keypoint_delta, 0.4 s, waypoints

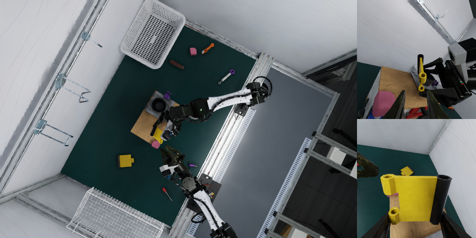R -85 1110 -4, -71 52 -47, -68 -35 64, 72. L -62 1099 -94, -60 -15 78, 73 -50 46, 34. Camera 1378, 0 100 4, 100 0 0

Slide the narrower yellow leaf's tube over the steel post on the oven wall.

R490511501467483529524509477 L500500500503498502496502498
